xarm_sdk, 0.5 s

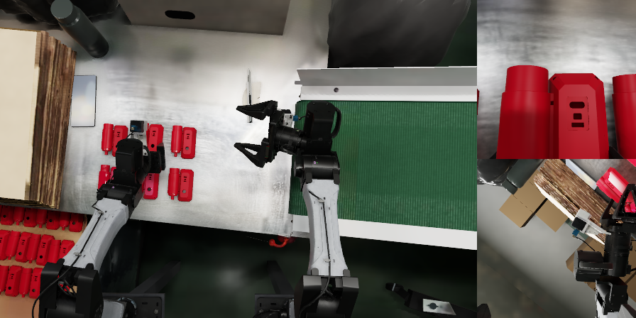R 461 -87 246, 29 93 -24, -75 7 -66, 94. L 450 172 48, 61 -3 -79, -5 -100 0, 70. Camera 286 -92 1083, 12 1 -99, 0 -100 -1
right.set_servo_cartesian([460.7, -86.6, 245.8, -109.6, 45.6, -31.6])
right.set_gripper_position(844)
left.set_servo_cartesian([450.3, 171.9, 47.8, 179.7, -37.6, -2.7])
left.set_gripper_position(625)

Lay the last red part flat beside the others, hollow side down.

right.set_gripper_position(848)
left.set_servo_cartesian([452.9, 182.2, 24.8, 183.7, -38.0, -4.4])
left.set_gripper_position(526)
